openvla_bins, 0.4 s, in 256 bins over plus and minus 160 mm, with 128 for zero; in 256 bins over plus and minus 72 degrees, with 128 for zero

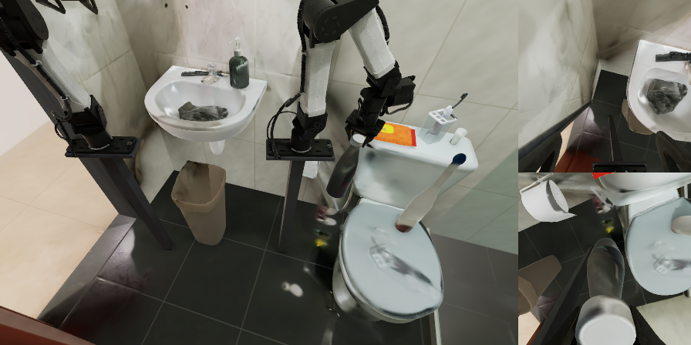R 327 -106 866, 2 59 81, 80 48 -37, 44. L -536 -485 774, 1 21 98, 100 1 -2, 94. Camera 600, 0 -63 -77

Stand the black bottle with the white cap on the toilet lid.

195 185 110 128 136 136 0 128 128 128 128 128 128 255
